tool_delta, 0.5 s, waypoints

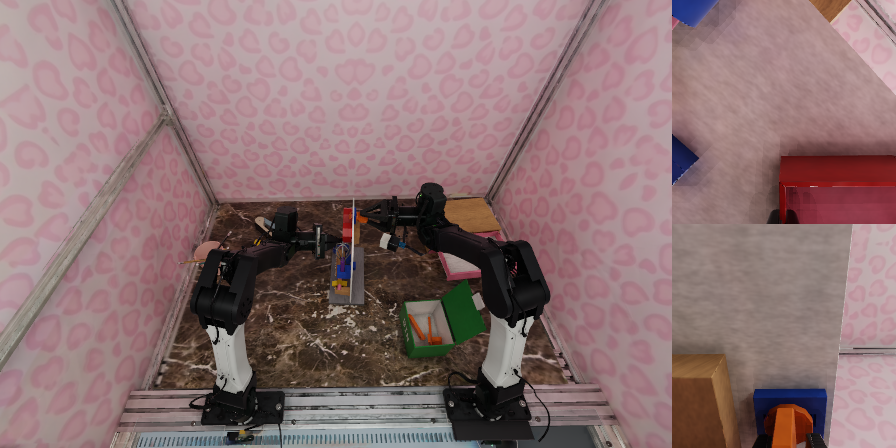R 70 615 539, -100 1 4, -1 -100 2, 19. L 8 708 520, 97 20 14, 4 -70 71, 3. Camera 873, -1 77 64, 100 2 0

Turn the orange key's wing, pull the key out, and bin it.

R500500500499501500484 L500500500500501500497
